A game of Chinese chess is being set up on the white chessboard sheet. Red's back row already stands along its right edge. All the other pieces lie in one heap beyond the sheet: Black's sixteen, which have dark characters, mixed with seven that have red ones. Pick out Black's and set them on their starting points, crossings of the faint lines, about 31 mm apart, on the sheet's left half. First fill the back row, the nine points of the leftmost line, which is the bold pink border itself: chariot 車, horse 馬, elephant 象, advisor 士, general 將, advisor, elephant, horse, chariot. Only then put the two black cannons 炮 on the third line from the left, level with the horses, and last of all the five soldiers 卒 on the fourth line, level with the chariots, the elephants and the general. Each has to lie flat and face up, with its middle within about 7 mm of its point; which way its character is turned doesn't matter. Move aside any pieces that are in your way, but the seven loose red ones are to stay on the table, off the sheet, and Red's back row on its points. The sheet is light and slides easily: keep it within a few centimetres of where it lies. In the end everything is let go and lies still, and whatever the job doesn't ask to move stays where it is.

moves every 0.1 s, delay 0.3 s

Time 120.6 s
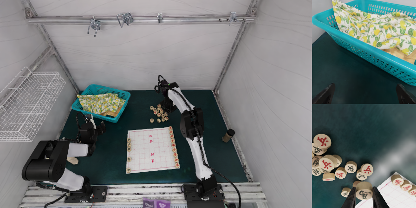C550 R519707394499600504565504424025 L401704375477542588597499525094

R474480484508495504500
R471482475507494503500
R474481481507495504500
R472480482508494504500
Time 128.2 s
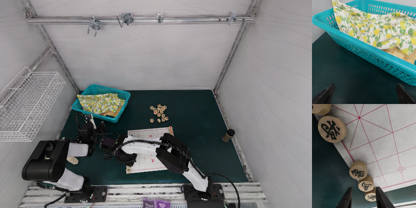C550 R460714317495600502595505468035 L401704375477542588597499525094

R520482524500471496500
R519485523499469495500
R517487523499468495500
R517491524499468495500
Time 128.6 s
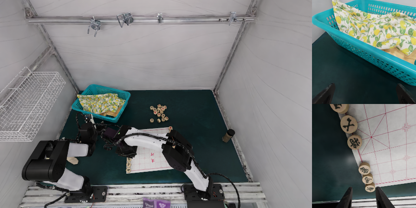C550 R462707324494600503598506484035 L401704375477542588597499525094

R519496523499468494500
R521497523498468493500
R520497524499468493500
R519496526499468494500
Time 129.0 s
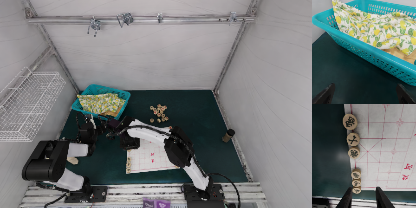C550 R466703332497600502599503511035 L401704375477542588597499525094

R520496525499468494500
R520497525499468494500
R520497525499468494500
R520498525499468494500
